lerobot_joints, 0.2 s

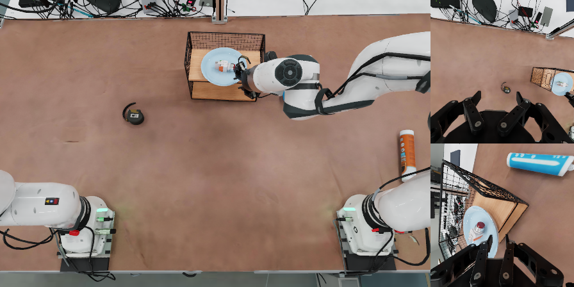R joints 16 15 25 -126 -59 169 154, 475 -60 189, 47 28 -84, -71 -44 -55, 36. L joints -1 3 -2 -90 -5 95 -6, 584 490 457, 4 -10 -99, 7 -99 10, 89. Camera -89 22 1038, 35 1 -94, -1 -100 -1
{"right_j1.pos": 16.4, "right_j2.pos": 14.9, "right_j3.pos": 24.8, "right_j4.pos": -126.3, "right_j5.pos": -59.4, "right_j6.pos": 168.5, "right_j7.pos": 153.7, "right_grip.pos": 40, "left_j1.pos": -0.8, "left_j2.pos": 2.6, "left_j3.pos": -1.9, "left_j4.pos": -89.8, "left_j5.pos": -4.8, "left_j6.pos": 94.9, "left_j7.pos": -5.8, "left_grip.pos": 100}

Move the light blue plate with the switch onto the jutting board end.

{"right_j1.pos": 17.8, "right_j2.pos": 16.7, "right_j3.pos": 23.4, "right_j4.pos": -124.5, "right_j5.pos": -60.2, "right_j6.pos": 168.6, "right_j7.pos": 154.5, "right_grip.pos": 36, "left_j1.pos": -0.8, "left_j2.pos": 2.6, "left_j3.pos": -1.9, "left_j4.pos": -89.8, "left_j5.pos": -4.8, "left_j6.pos": 94.9, "left_j7.pos": -5.8, "left_grip.pos": 100}
